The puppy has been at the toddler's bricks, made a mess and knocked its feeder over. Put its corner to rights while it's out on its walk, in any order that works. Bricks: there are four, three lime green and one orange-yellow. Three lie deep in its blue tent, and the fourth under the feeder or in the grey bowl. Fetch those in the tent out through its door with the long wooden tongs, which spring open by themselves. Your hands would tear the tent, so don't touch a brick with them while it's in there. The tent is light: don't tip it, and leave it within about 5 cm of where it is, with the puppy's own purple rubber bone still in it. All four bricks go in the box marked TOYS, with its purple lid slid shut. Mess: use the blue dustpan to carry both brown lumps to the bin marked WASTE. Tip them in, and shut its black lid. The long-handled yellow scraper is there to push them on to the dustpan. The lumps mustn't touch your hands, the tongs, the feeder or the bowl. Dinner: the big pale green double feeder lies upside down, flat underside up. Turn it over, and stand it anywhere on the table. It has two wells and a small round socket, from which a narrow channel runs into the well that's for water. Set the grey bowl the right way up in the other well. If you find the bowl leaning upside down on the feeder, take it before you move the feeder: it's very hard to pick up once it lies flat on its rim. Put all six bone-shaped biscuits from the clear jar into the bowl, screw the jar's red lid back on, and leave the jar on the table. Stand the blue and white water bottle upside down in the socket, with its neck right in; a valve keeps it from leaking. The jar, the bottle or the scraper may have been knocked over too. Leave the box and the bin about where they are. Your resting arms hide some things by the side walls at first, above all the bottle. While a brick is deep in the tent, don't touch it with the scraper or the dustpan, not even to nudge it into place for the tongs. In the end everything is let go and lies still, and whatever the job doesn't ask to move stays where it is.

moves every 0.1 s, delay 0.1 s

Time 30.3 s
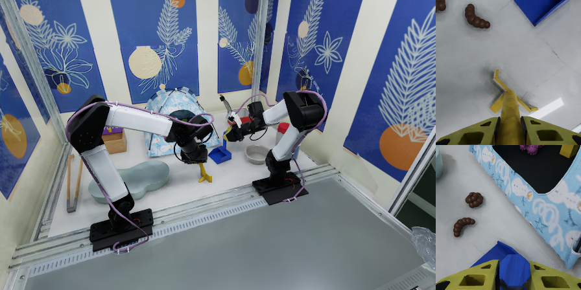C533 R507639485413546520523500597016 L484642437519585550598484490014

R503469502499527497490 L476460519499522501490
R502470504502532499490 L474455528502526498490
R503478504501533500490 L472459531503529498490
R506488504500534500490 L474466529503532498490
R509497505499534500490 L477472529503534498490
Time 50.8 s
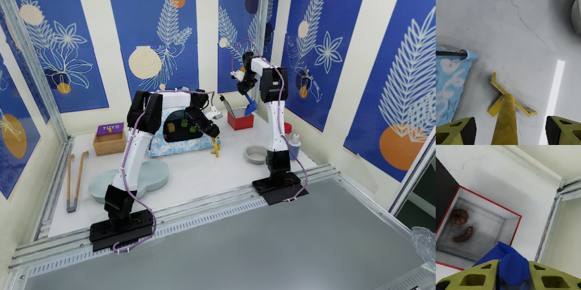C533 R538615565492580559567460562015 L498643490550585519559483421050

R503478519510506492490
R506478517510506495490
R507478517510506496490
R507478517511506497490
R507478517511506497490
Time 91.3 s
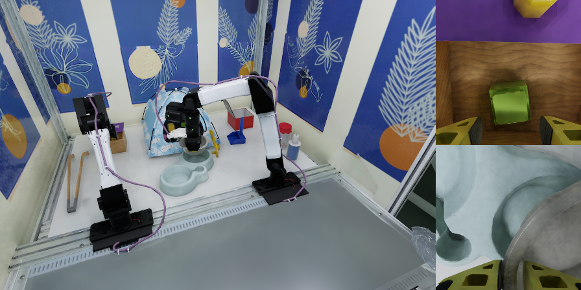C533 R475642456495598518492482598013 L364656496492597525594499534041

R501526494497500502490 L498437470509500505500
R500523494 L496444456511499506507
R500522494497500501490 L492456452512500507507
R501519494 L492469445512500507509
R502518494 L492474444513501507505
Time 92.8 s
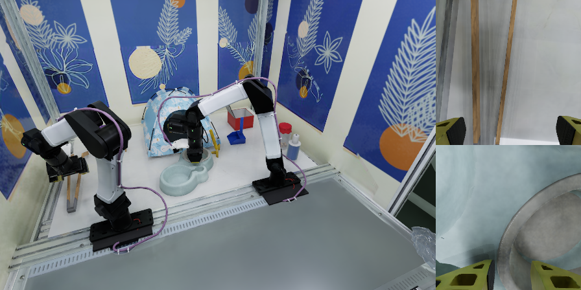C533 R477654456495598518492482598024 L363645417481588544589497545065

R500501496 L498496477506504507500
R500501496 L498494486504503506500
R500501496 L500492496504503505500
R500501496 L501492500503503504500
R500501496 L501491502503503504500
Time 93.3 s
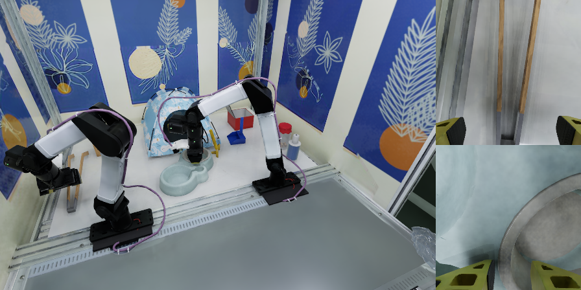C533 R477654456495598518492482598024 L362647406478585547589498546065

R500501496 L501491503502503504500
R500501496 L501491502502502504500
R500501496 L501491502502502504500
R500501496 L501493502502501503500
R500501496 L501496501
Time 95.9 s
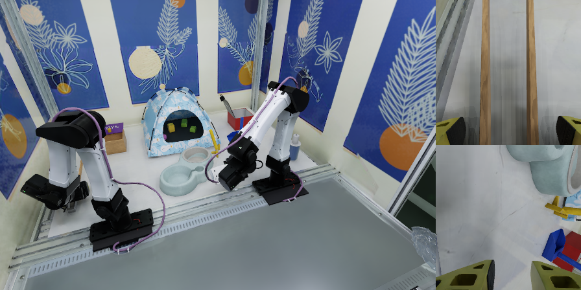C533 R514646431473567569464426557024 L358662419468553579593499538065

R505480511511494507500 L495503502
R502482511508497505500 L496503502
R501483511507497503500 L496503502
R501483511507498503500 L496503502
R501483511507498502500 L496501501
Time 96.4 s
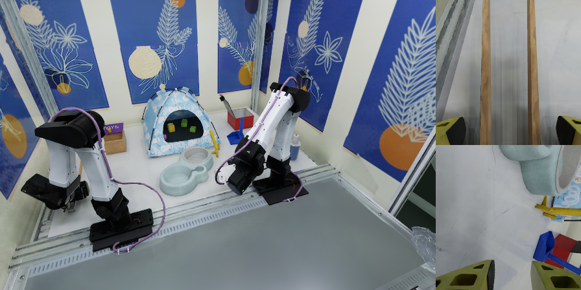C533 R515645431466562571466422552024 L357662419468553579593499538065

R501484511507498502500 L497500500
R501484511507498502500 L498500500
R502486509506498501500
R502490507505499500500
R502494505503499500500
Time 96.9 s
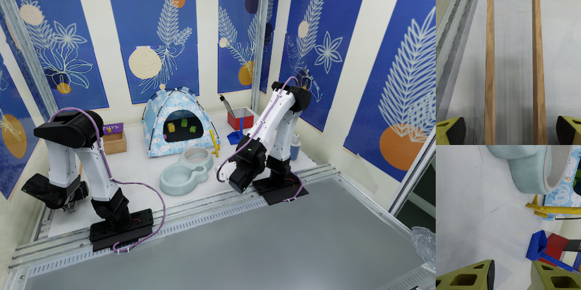C533 R515642433464558573467419548024 L356663419467553578592500539065

R501498502
hold
hold
hold
hold
L500499500500500500468
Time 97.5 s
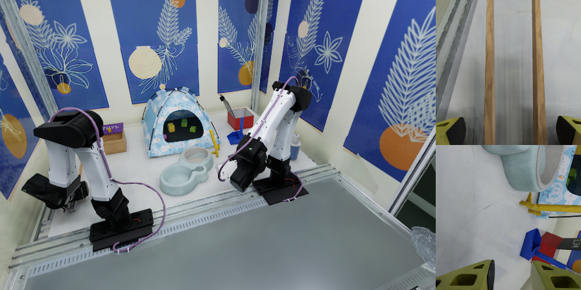C533 R516641434463556574466418546024 L356663419467553578592500539065

L500499500500500500468
L500499500500500500482
hold
hold
hold
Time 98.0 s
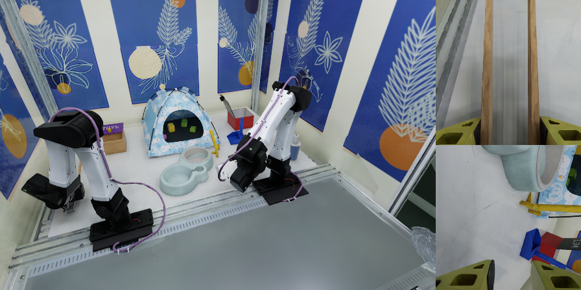C533 R516641434463556574466418546024 L356663419467553578592500539036

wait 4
L503495500502500498500
L505490501504500497500
L507476502507499496500
L507462503509499497500
L506446507512500498500
L504437509513500498500
L507435514512502498500
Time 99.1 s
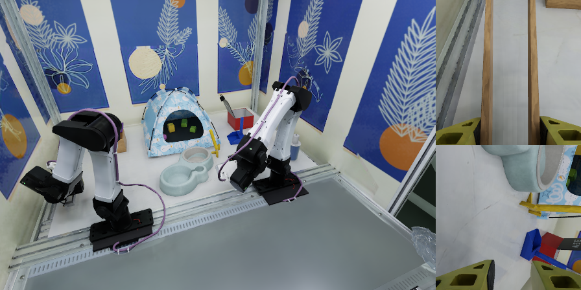C533 R515641434463556574467418546024 L358652420465549580591498541036

L512435519511504499500
L526441527509507498500
L536446534507509497500
L544449538506510497500
L544450538504509498500
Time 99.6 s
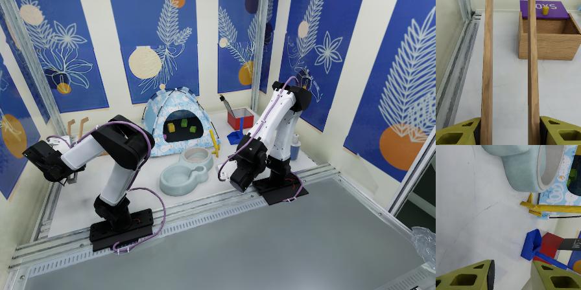C533 R515641434463556574467418546024 L364631428469539587594497535036

L543451536503509499500
L542451535503508500500
L543449531503508500500
L544448529504507501500
L544444524504507501500
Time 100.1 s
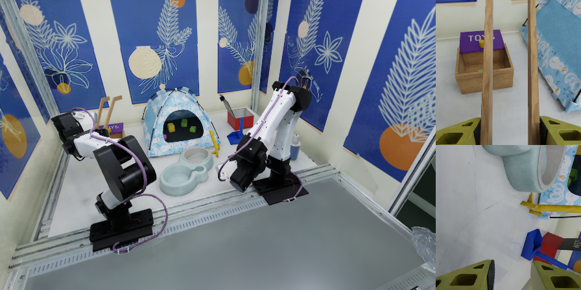C533 R516641434463557574467418546024 L389612446492536593599496510036

L545442521504507502500
L543443515504507502500
L543445511504506502500
L539454504502505501500
L537461500501503501500
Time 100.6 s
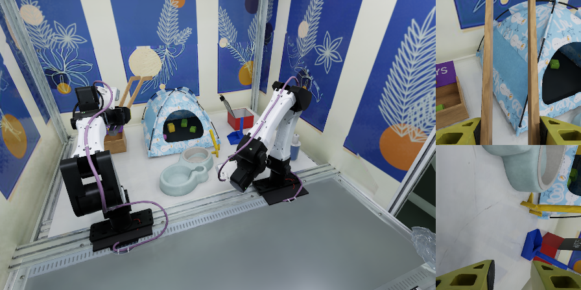C533 R516641434463557574467418546024 L412593454511533594599497489036

L531471493499501501500
L528477489498499502500
L523482482497497502500
L520483477498495503500
L515485473499493502500
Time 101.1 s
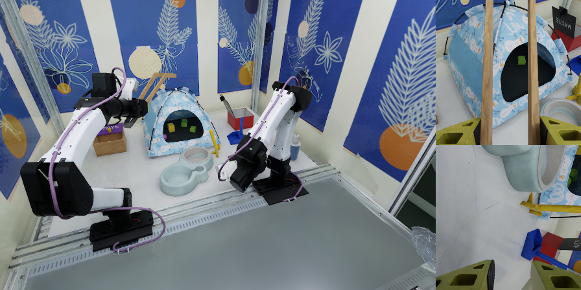C533 R516641434463557574467418546024 L431587450522539589597498477036

L511487472499491502500
L507490473499489501500
L506491475498487501500
L504494478498486500500
L502495480497484499500
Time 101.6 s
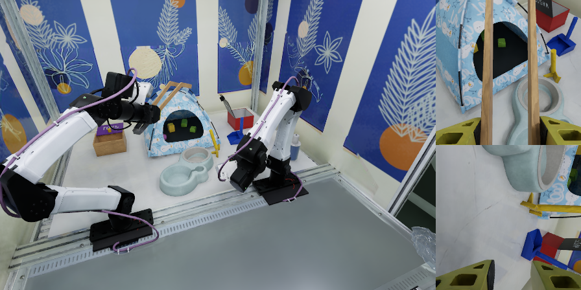C533 R516641434463557574467418546024 L445588437526547584596500471036

L499499482497483498500
L501504485495482499500
L501510487493482499500
L501511488493482499500
L502512489493482499500
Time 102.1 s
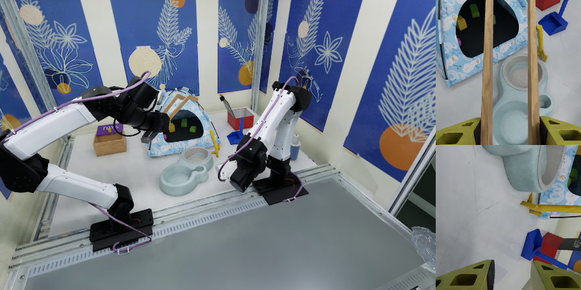C533 R516641434463557574467418546024 L454593426521558579597498475036

L504512490493484499500
L505513495492484499500
L506515498492484499500
L507516504492485499500
L508517507491487499500
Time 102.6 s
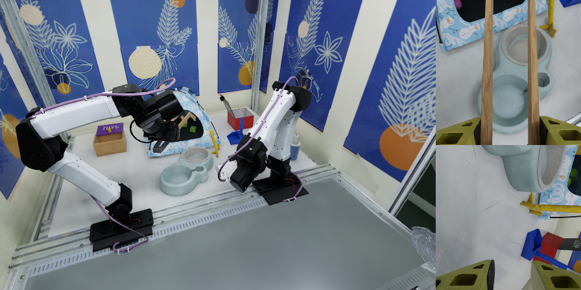C533 R516641434463557574467418546024 L460603422508571570599499489036

L505514511493488499500
L502511513495489500500
L501504512498491500500
L501500511500493499500
L501496510502495499500
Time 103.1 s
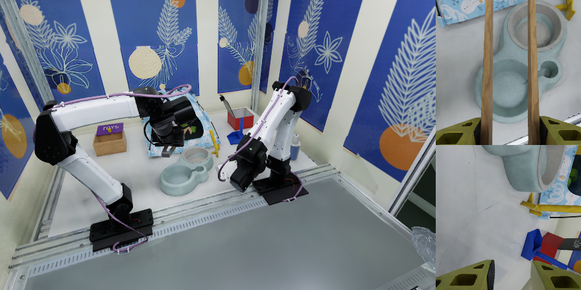C533 R516641434463557574467418546024 L462611423499579562600502500036

L501493509503496498500
L501491508504497498500
L501491509504497498500
L501491509504497498500
L501491509504497498500
L501492508504497499500
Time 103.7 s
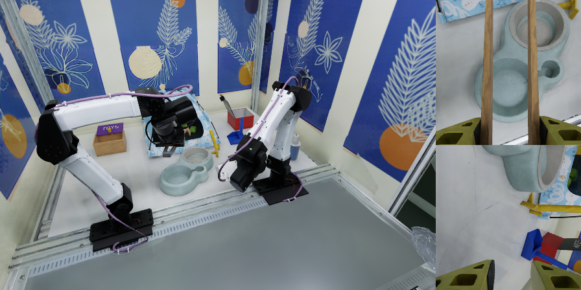C533 R516641434463557574467418546024 L462611424498579561600501502036

L500494506503498500500
L499496505503499500500
L498497503
L499498502
hold
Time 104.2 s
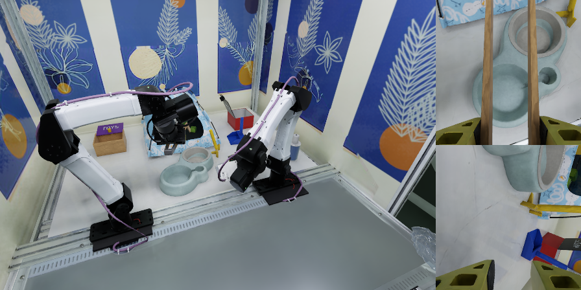C533 R516641434463557574467418546024 L462610425498578562600500504036

hold
hold
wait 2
L503502507501502499500
L507503514502504498500
L507508527502504498500
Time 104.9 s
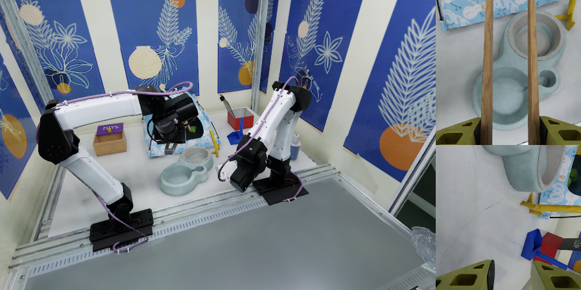C533 R516641434463557574467418546024 L463609427498577564600499504036

L507515535501505499500
L506521540500505499500
L509524541499506499500
L512528540499507499500
L513532540498507499500
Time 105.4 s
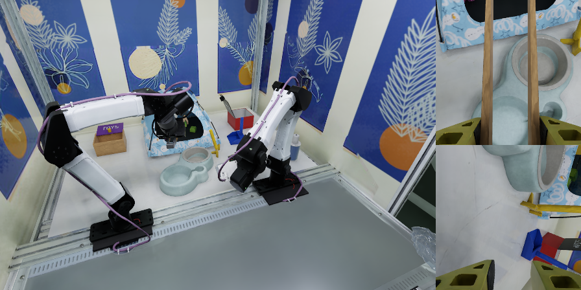C533 R516641434463557574467418546024 L460613442497574567600498507036

L513533539498507499500
L512533540499507499500
L511529541500507498500
L509526542500506498500
L508520544501506498500
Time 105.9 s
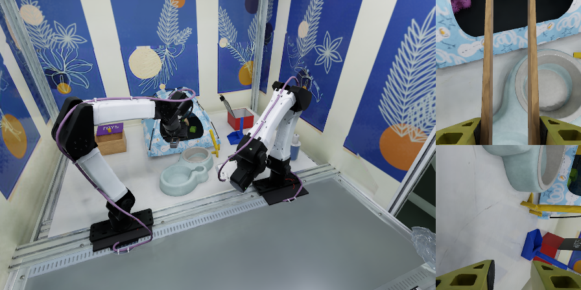C533 R516641434463557574467418546024 L459623458495575566600500507036

L507516545502506498500
L507510547503506497500
L507504550505506496500
L508499553506505496500
L509497555507505496500
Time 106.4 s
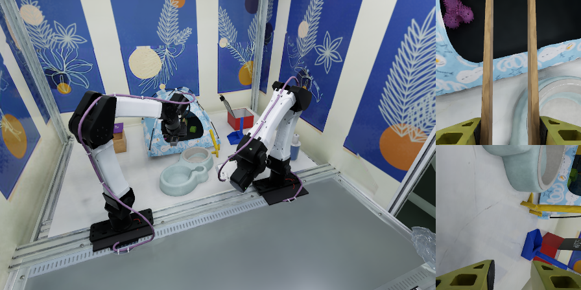C533 R516641434463557574467418546024 L455630473492575566600503509036

L508498553507505496500
L507500550506505496500
L507500543505505496500
L508500538504505495500
L511499528504505495500
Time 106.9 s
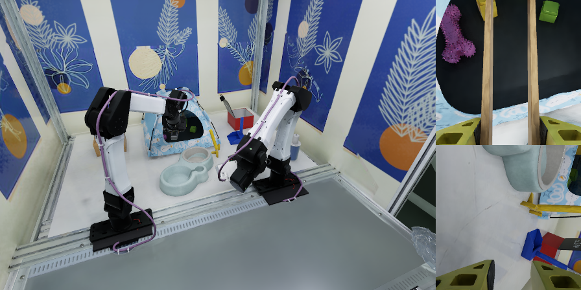C533 R516641434463557574467418546024 L452632490490571569599504510036

L511500522503505495500
L512500515502505496500
L512499513502505496500
L512499511502505496500
L512499510502504496500
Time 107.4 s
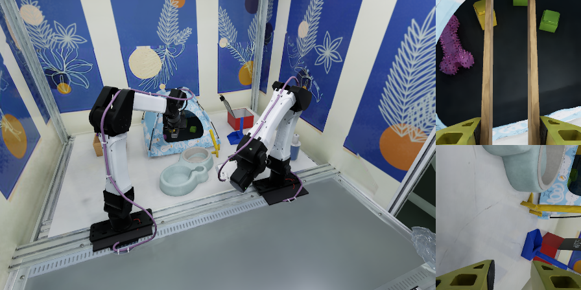C533 R516641434463557574467418546024 L452632494491571570599503510036

L512499510502504496500
L512500510502504496500
L510500508502504496500
L507500505501503497500
L504499503
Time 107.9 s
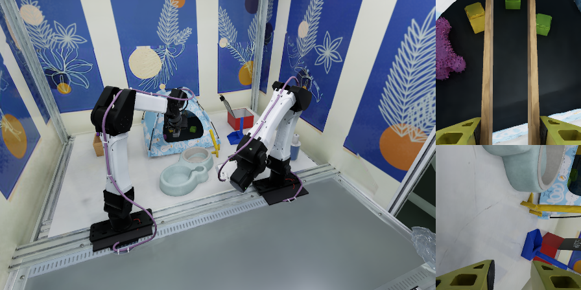C533 R516641434463557574467418546024 L454632496494570571600501507036

L501499502
hold
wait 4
L499506501
L498511503500500501500
L497514503499500502500
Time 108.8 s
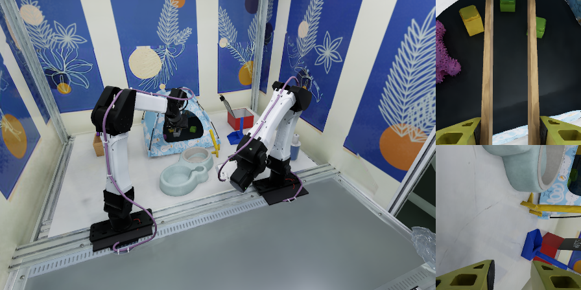C533 R516641434463557574467418546024 L455632497496570572600499506036

L497516501
L497513498
L498510497
L497509495
L497510494
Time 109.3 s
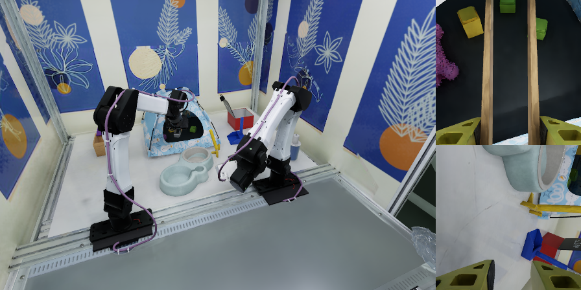C533 R516641434463557574467418546024 L455634499496569572600499506036

L497512495
L497514496
L498519497499500501500
L498525496
L497529495
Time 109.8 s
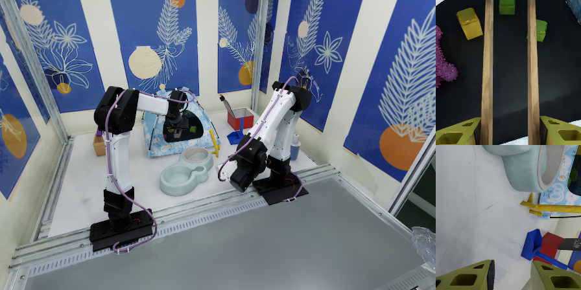C533 R516641434463557574467418546024 L455635499496568573600499506036

L498528495
L498524496498500501500
L498520496
L498517495
L497516494497500501500
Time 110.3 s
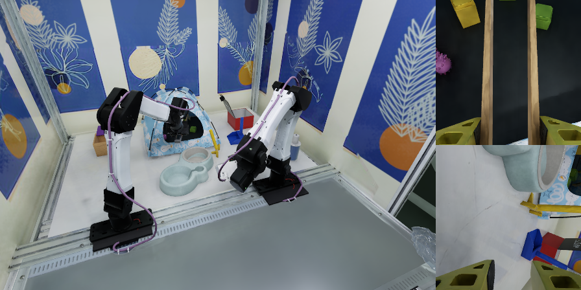C533 R516641434463557574467418546024 L455642499496569572600500506036

L497513494497500501500
L497512494
L498510494
L498510494
L498510494
L498510494
L499509494
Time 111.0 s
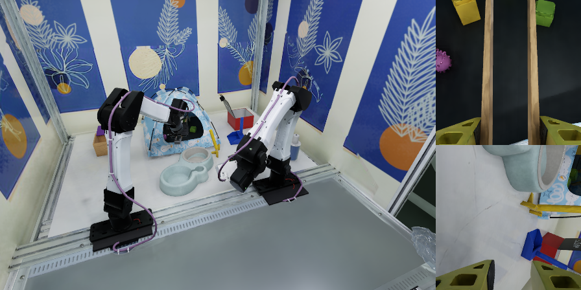C533 R516641434463557574467418546024 L454644499496569572600500506036

L499506496
L500503498
L500502498
L500502498
L500502499
L500502499
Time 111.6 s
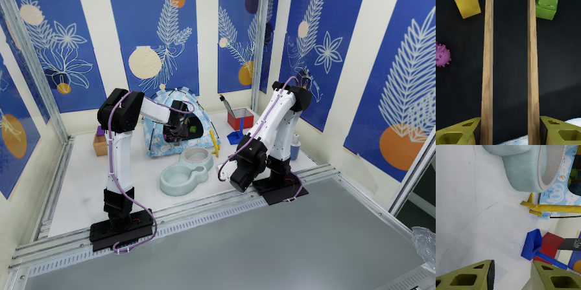C533 R516641434463557574467418546024 L454645498496570571600501506036

hold
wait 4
L500501499499500500480
L500501499500500500480
L500500499500500500485
L500500499500500500486
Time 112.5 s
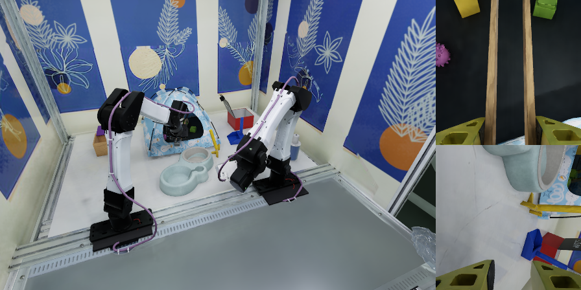C533 R516641434463557574467418546024 L454646498496570571600500505030

L500500499500500500486
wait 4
L499496497498500501490
L498493494497500501490
L498480494496499501490
L497468493496499501490
L498460488496499501490
L499455483498498500490
L502457471499498499490
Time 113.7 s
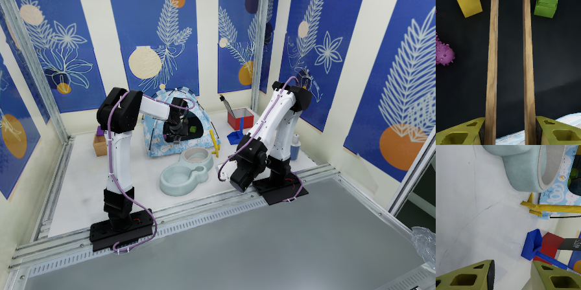C533 R516641434463557574467418546024 L454643496495573568600502505030

L505459464500498498490
L509463456501498498490
L508471450500498499490
L504479447498497500490
L501482447497496500490
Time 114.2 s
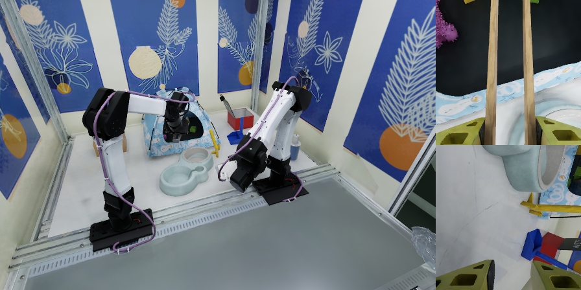C533 R516641434463557574467418546024 L457634482497576565600501503030

L500481448498495501490
L499481448498495501490
L497479449499495501490
L494478449499495502490
L491473450500494502490
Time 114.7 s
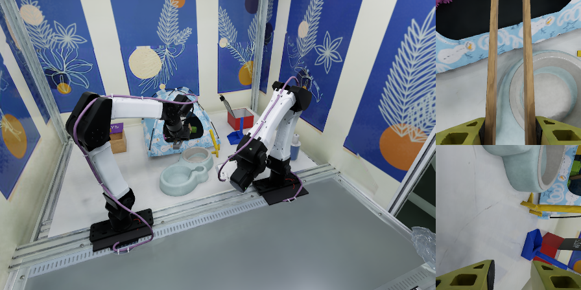C533 R516641434463557574467418546024 L461630462498579561600500502030

L489469452500494503490
L486466453501493503490
L485464455502493503490
L486459457504493502490
L486456458505493500490
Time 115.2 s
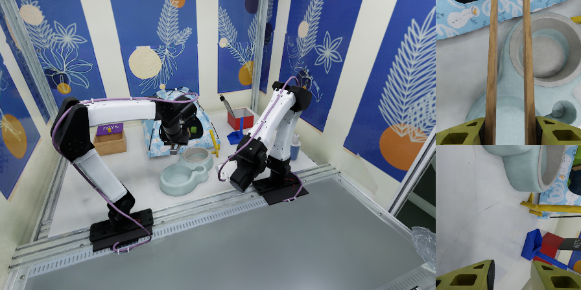C533 R516641434463557574467418546024 L462624444496582558600503502030

L487456459506494500490
L485458460507494501490
L484457466510498501490
L482456473513501501490
L479453482516505500490
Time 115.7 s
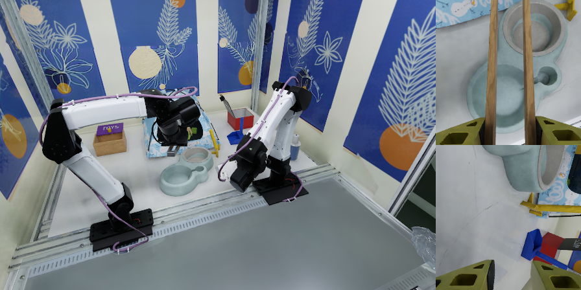C533 R516641434463557574467418546024 L464614427499580560600502499030

L479450489519508500490
L479450498520509499490
L479450504521510499490
L479451511520510499490
L483452515520511498490
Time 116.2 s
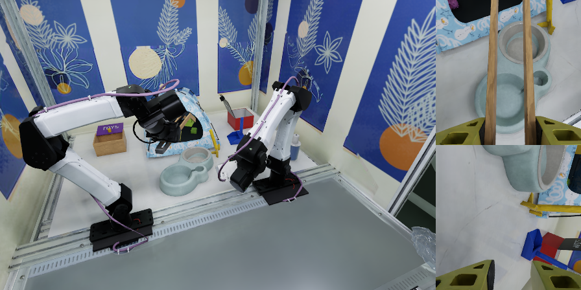C533 R516641434463557574467418546024 L460602422511570571599500485030

L486454519520511497490
L486456522520511497490
L487461521519511496490
L490462521518512496490
L490463522518512495490
